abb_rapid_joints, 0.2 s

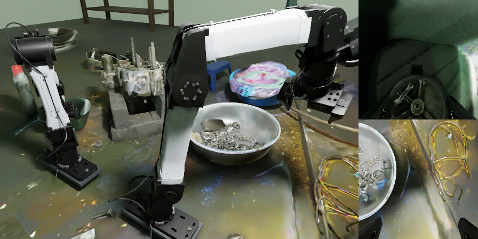R joints -49 98 107 -75 -18 -35, 295 -447 289, 48 -8 -88, -17 -98 -1, 95. L joints 61 89 32 -2 5 5, 172 468 36, 32 42 -85, 81 -59 2, 73. Camera -295 -432 565, 73 45 -52, 53 -85 0
T_ROB_R: MoveAbsJ [-48.5,98.5,106.8,-74.9,-17.7,-35.1], vmax, fine, tool0;
T_ROB_R: g_MoveTo 94.6;
T_ROB_L: MoveAbsJ [61.0,88.8,32.1,-1.8,4.8,5.2], vmax, fine, tool0;
T_ROB_L: g_MoveTo 73.2;

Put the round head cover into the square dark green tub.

T_ROB_L: MoveAbsJ [60.4,89.6,30.5,6.0,3.5,4.2], vmax, fine, tool0;
T_ROB_L: g_MoveTo 67.3;
